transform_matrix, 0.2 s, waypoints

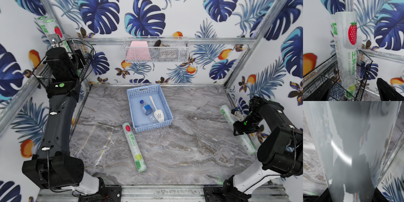R 285 -444 98, -5 -1 -100, 17 -98 0, 48. L 479 430 477, 90 44 -2, 44 -90 1, 75. Camera -56 61 808, 63 0 -78, 0 -100 0
right matrix: 0.983 0.175 -0.054 0.285 0.174 -0.985 -0.009 -0.444 -0.055 -0.001 -0.998 0.098; gripper: 0.048
left matrix: 0.015 0.436 0.900 0.479 0.016 -0.900 0.436 0.430 1.000 0.008 -0.020 0.477; gripper: 0.075

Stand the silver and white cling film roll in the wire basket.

right matrix: 0.974 0.226 0.009 0.291 0.225 -0.972 0.067 -0.405 0.024 -0.063 -0.998 0.133; gripper: 0.006
left matrix: 0.038 0.356 0.934 0.464 0.059 -0.934 0.353 0.403 0.998 0.041 -0.057 0.468; gripper: 0.076
